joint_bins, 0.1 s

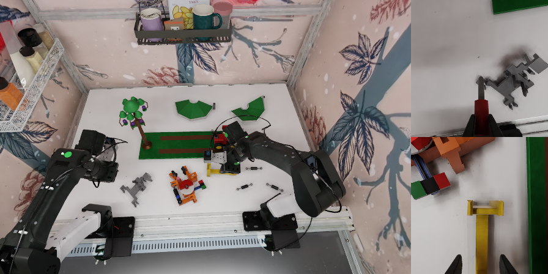R joints 28 77 42 -39 -17 -57, 204 -138 68, 7 38 -92, 100 -6 5, 38. L joints -10 49 45 -71 0 1, 158 276 140, 26 -4 -97, -17 -98 -1, 13. Camera -193 -48 893, 55 -3 -83, -4 -100 0

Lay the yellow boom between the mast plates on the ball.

128 128 128 128 127 128 100 128 128 128 128 128 128 0
